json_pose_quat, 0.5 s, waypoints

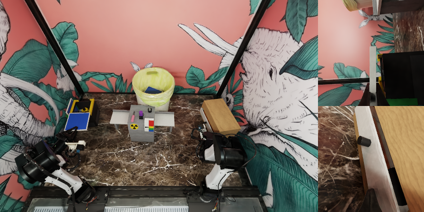R 345 -401 38, 78 -45 -43, -7 -76 65, 0. L 308 420 165, 91 -41 2, 6 8 -100, 8. Camera -122 -35 904, 63 -3 -77, -1 -100 3
{"right": {"position": [0.345, -0.401, 0.038], "rotation": [0.327, 0.838, 0.121, 0.421], "gripper": 0.000}, "left": {"position": [0.308, 0.420, 0.165], "rotation": [0.417, -0.351, 0.605, -0.581], "gripper": 0.008}}

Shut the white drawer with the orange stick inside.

{"right": {"position": [0.353, -0.407, 0.052], "rotation": [0.338, 0.825, 0.108, 0.440]}, "left": {"position": [0.315, 0.427, 0.154], "rotation": [0.405, -0.371, 0.595, -0.587], "gripper": 0.000}}
